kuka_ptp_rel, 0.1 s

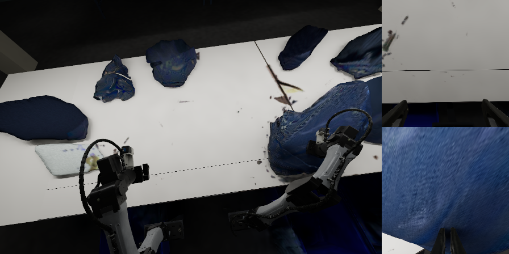R joints -53 120 118 -74 -1 -21, 277 -593 172, 16 -18 -97, -53 -84 6, 9. L joints 12 78 98 -83 6 10, 281 271 310, 46 -1 -89, 0 -100 1, 93. Camera 119 14 967, 45 -1 -89, -13 -99 -6

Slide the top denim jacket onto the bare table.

R: PTP_REL {A1 -0.97, A2 1.50, A3 3.76, A4 -1.80, A5 -2.07, A6 -2.27}
R: GRIP(51.3)
